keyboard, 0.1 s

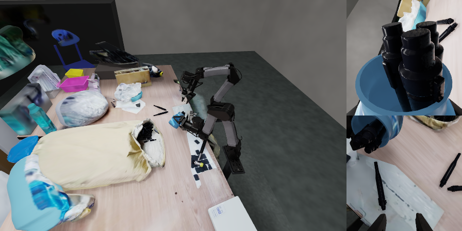R 96 794 1012, -39 84 -38, -82 -13 55, 37. L 28 845 855, -79 4 61, 29 91 31, 83. Camera 954, 0 68 73, 100 0 0

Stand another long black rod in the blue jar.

R> d4 f10 w4 k2 q1 z13 L> x41
